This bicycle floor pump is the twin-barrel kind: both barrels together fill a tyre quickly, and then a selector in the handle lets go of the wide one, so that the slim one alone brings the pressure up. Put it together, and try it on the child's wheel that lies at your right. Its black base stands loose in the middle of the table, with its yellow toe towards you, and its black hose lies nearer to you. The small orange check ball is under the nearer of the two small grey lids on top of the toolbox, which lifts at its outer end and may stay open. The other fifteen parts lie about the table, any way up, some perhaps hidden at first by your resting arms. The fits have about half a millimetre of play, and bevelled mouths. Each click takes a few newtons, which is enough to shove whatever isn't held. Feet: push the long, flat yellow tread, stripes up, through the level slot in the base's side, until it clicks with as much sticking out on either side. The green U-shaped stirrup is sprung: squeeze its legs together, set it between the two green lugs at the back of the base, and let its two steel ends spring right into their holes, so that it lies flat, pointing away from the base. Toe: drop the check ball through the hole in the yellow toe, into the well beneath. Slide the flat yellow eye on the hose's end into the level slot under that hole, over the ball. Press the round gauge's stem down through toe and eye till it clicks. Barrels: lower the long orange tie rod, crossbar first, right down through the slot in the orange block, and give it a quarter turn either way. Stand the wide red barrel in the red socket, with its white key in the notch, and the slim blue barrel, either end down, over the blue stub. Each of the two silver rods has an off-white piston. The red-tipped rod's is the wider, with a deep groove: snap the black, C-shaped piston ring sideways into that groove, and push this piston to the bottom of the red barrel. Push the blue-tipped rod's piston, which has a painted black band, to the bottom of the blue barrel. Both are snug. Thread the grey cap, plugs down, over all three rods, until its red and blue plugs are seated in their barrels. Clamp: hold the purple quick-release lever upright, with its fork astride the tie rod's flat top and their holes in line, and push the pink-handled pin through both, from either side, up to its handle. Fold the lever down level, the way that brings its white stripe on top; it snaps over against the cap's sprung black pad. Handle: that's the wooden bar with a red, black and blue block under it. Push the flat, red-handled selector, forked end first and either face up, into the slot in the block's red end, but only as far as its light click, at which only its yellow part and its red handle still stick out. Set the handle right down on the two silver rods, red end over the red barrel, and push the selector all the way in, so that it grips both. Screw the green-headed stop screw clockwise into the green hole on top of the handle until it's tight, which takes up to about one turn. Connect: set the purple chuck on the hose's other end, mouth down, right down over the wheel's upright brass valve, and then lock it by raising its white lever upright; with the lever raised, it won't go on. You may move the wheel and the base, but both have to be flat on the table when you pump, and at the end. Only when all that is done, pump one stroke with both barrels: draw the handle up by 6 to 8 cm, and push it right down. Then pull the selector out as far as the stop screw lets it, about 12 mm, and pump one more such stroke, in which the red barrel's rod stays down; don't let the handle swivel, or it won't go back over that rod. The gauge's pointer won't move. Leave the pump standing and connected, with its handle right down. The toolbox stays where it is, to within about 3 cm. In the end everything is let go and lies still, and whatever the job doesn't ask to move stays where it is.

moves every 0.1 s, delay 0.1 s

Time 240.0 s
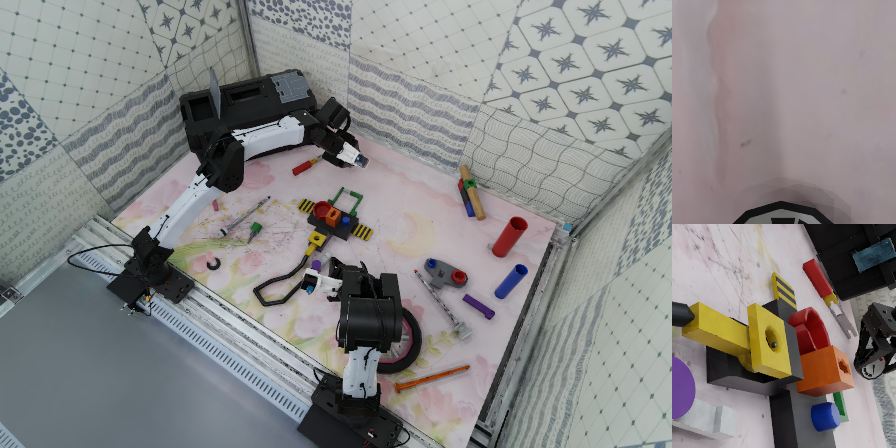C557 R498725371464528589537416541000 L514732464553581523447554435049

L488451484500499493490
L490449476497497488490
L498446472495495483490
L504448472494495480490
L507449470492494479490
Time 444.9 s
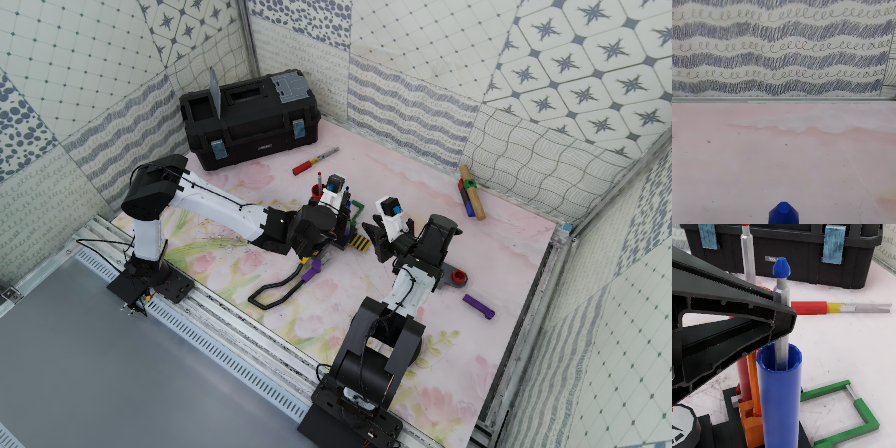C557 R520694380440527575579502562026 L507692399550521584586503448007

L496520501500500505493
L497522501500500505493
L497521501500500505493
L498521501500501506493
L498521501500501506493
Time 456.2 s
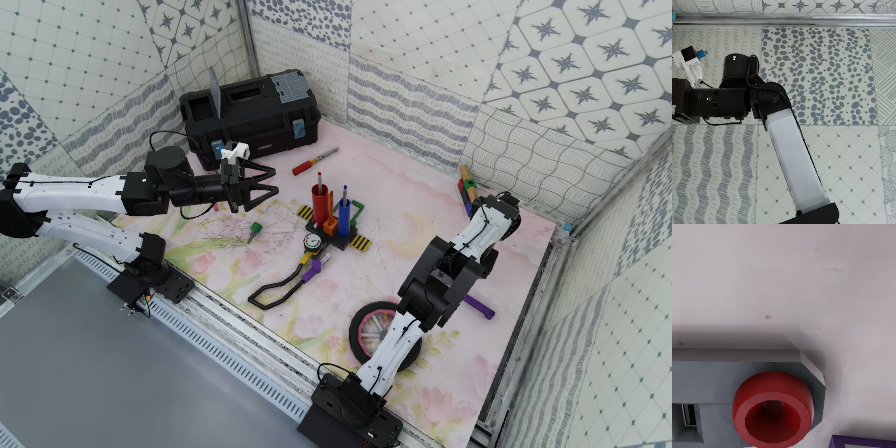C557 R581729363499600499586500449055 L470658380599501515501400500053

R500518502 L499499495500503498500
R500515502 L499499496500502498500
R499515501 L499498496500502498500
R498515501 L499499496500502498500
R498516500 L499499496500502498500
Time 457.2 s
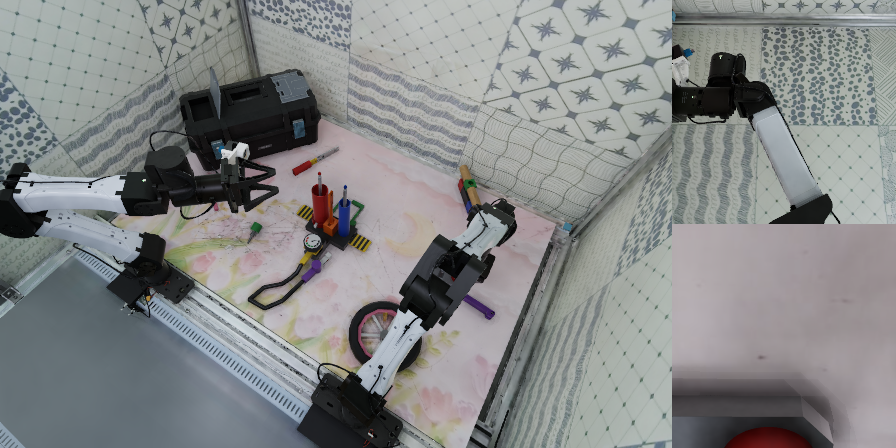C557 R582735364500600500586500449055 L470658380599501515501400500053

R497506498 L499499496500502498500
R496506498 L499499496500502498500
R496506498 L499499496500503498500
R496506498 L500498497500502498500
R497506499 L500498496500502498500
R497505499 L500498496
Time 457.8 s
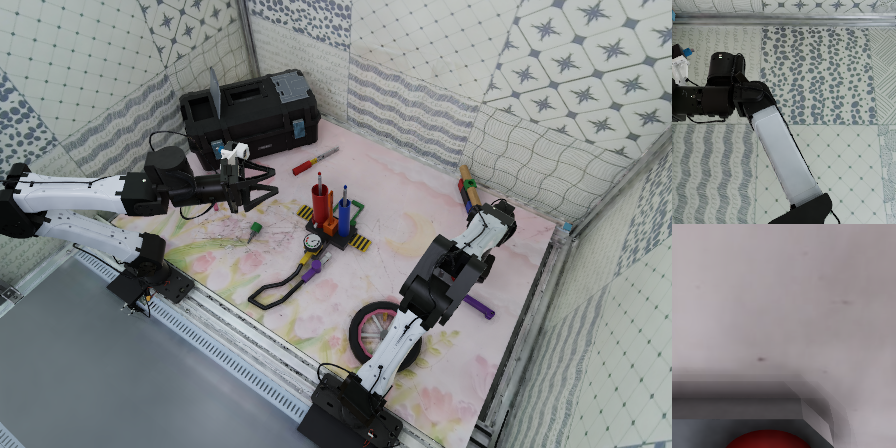C557 R582735364500600500586500449055 L470658380599501515501400500053

R498504499 L500498497
R498503499 L500498498
R498503499 L500499497
R498503499 L500499496
R498504499 L500498496
R498503499 L500499497
R498503499 L500499498
R499502500 L500499497
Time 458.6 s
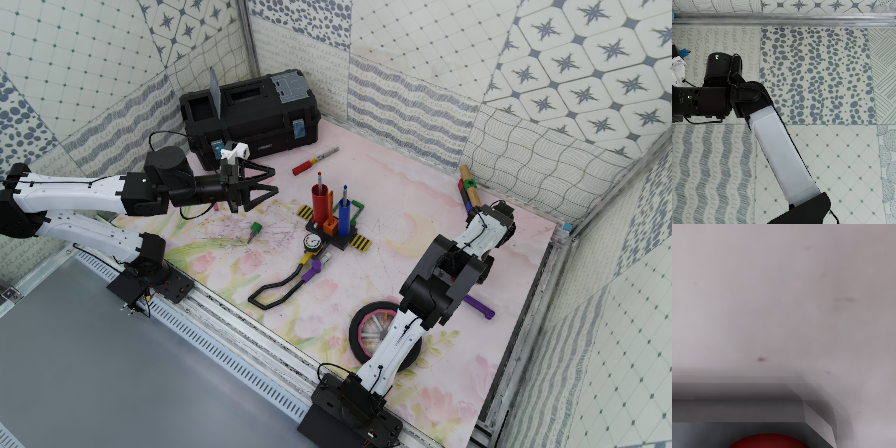C557 R582736364500600500586500449055 L470658380599501515501400500053

R499502500 L500499497
L500499496
L500499497
L500499496
L500499497
L500499497
L500499498
L500499497
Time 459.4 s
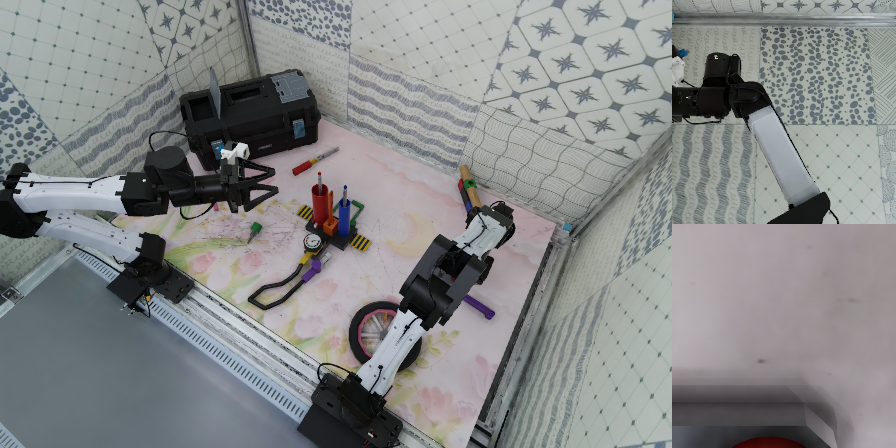C557 R582736363500600500586500449055 L470658380599501515501400500053

L500499497
R500499500500500499460 L500499496
R500499500500500500460 L500499497
R500499499500500500463 L500499497
R500499499500500500464 L500499497
R500499500500500500464 L500499497
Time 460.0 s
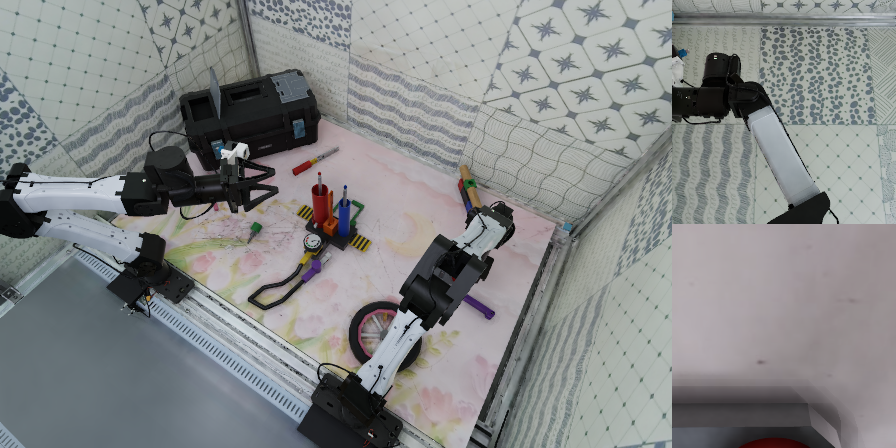C557 R582737363500600500586500449036 L470658380599501515501400500053

R500499500500500500464 L500499497
L500499497
L500499496
L500499496
L500499497
L500499497
L500499497
L500499497
L500499497
L500499497
L500499497
L500499498
L500499498
L500499497
L500499496
L500499496
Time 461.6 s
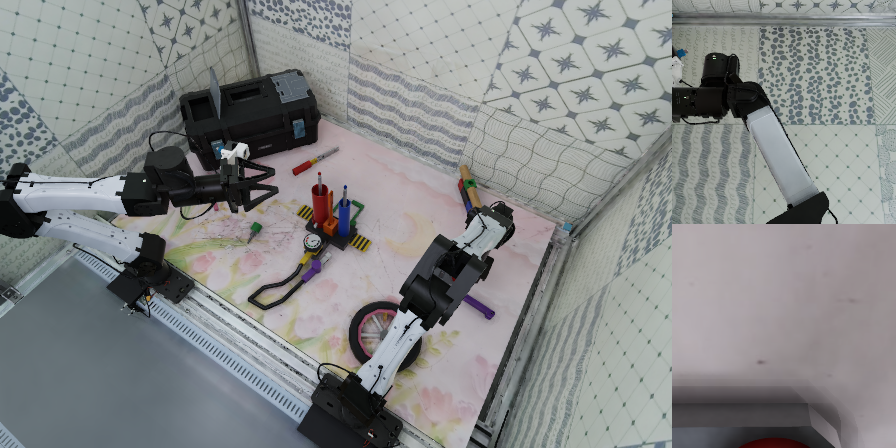C557 R582737363500600500586500449036 L470657380599500515500400500053

L500499497
L500499498
L500499498
L500499497
L500500497
L500500497
R499481500 L500500497
R499463501 L500499496
R499456501 L500499496
R500456502 L500499497
R484461501505501504490 L500499498
R471460503509502509490 L500499498
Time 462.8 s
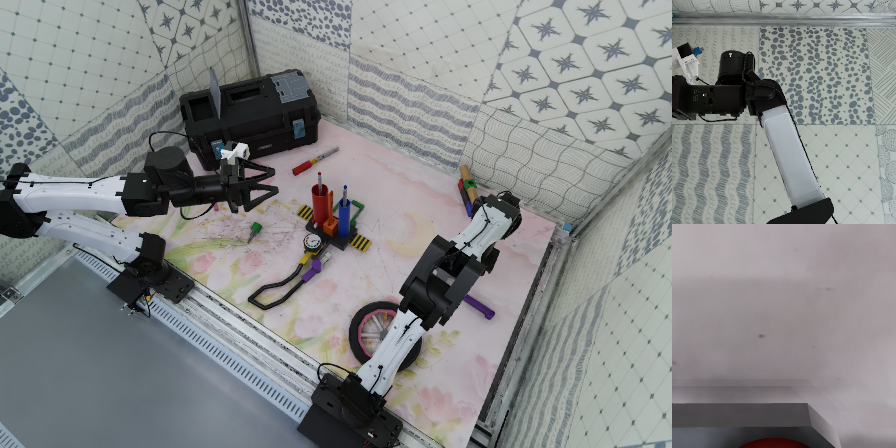C557 R582727364499600499586500449036 L470658380599500515500400500053

R458457508515503514490 L500499497
R449455513519504517490 L500499496
R443458514520504520490 L500499496
R440461516521504522490 L500499497
R441463517521504523490 L500499498
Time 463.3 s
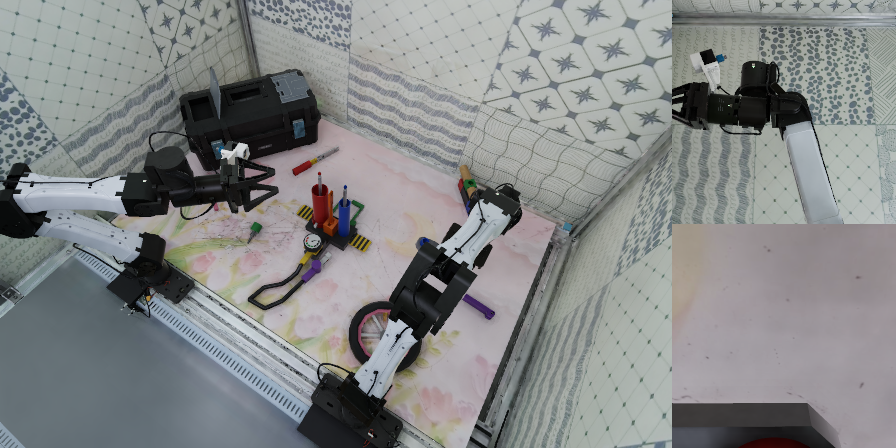C557 R568714366483597516581523446036 L470658380599500515500400500053

R441462518522504523490 L500499498
R442460519522504523490 L500499498
R443458520523504522490 L500500497
R444457522524505522490 L500500497
R445457522525505522490 L500500497
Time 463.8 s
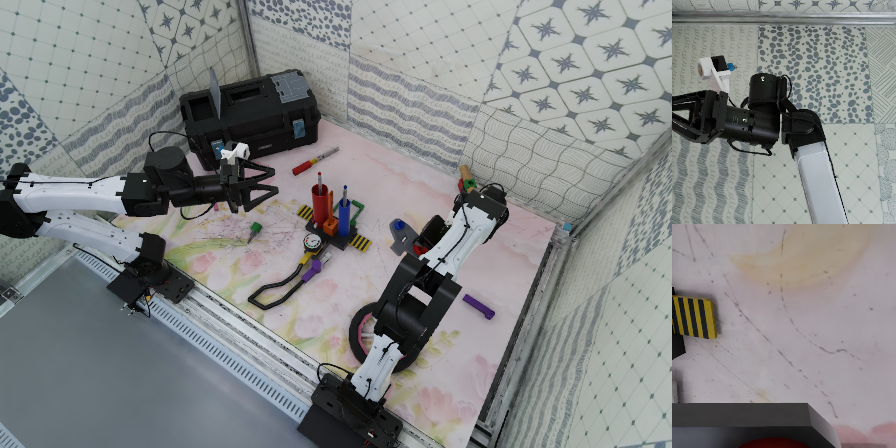C557 R548704369461585535568552448036 L470657380599500515500400500053

R446455523526505522490 L500499498
R447454523526505522490 L500499498
R448452523526504522490
R449451523527504522490 L500499498
R450450523527504523490 L500500498
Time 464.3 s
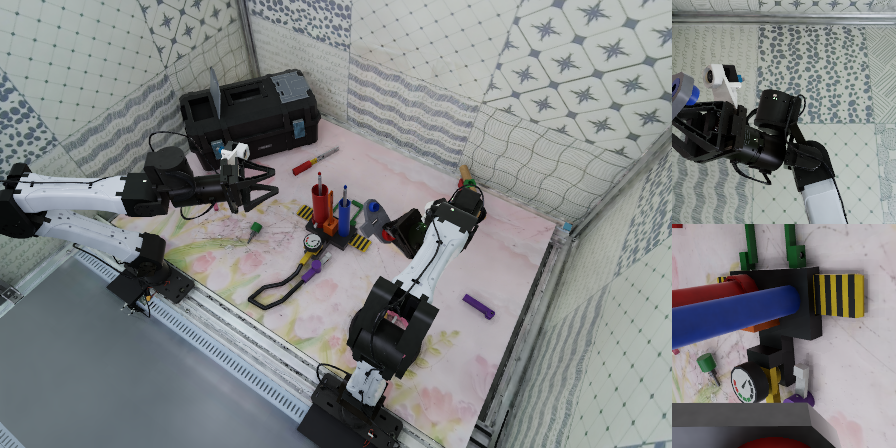C557 R528694373447565554548576456036 L470657380599500515500400500053

R451449523528504523490
R452446523528503522490
R453443523529503521490
R454439523530503521490
R455437522530503520490
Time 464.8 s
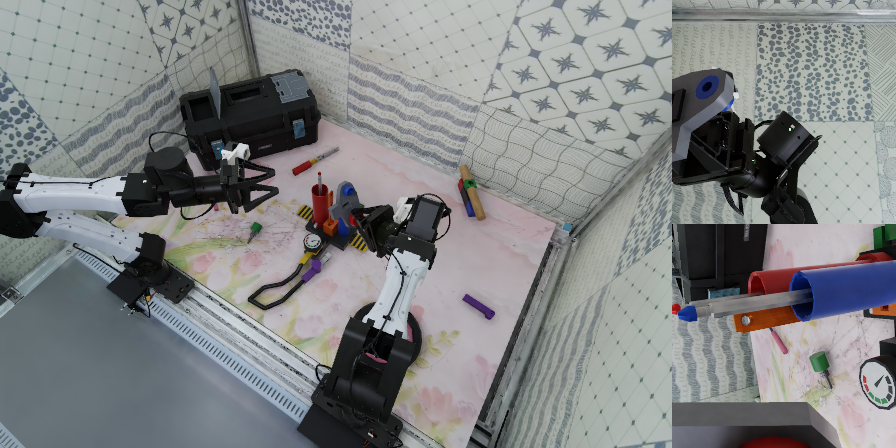C557 R508686378439538570523593470036 L470657379599500514499400500053

R457434520531504520490
R459432519532506519490
R475439513528506513490
R491446508524505508490
R502455504519505503490
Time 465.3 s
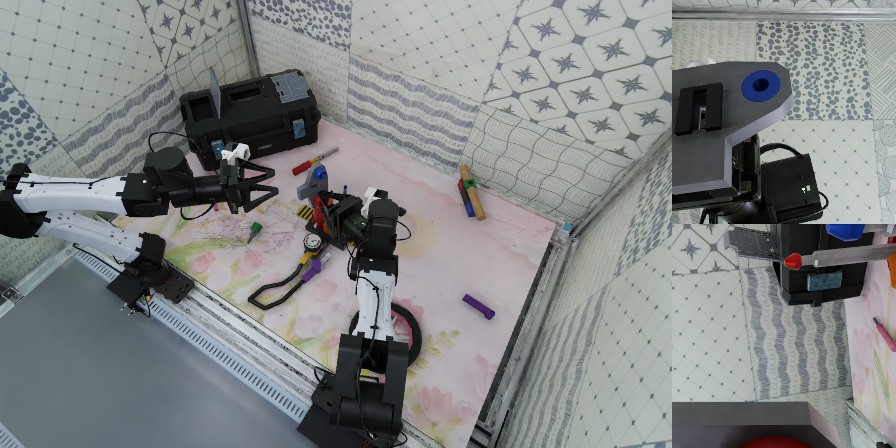C557 R492675384436511576502599486036 L470657379599499514499400500053

R503466501516503501490
R502473498513502500490
R501475497513501499490
R501476497513501498490
R500477496513500498490
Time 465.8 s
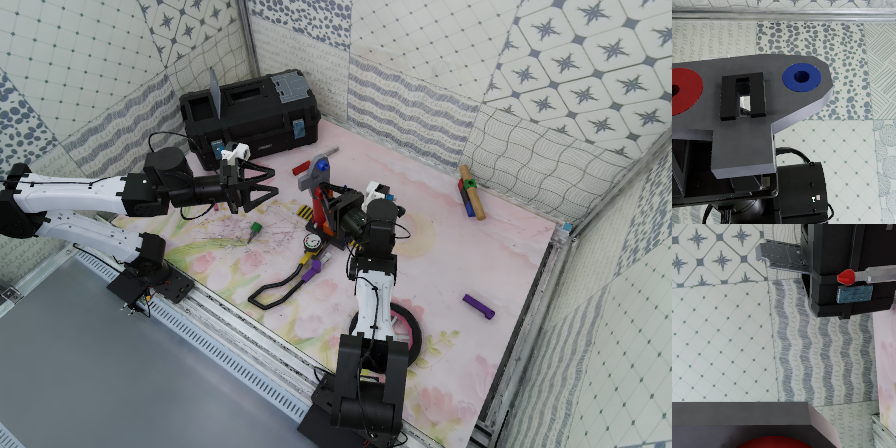C557 R493672385439508579499599489036 L470657379599499514499400500053

R500477496512500498490
R500478496512500498490
R499478496512500498490
R500478496512500498490
R500478496512500498490
R500478496512500498490
R499478496512500498490
R499478496512500498490
R500479496511500498490
